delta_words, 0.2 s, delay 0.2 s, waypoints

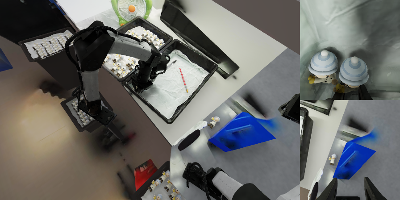R 424 401 154, 24 89 40, 85 1 -53, 43. L -60 671 371, -27 93 -27, 73 1 -69, 21. Camera 715, 0 90 43, 100 0 0

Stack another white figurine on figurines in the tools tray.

R away 1 tipaway 0 close 1 L left 6 up 58 away 2 tipright 1 close 21
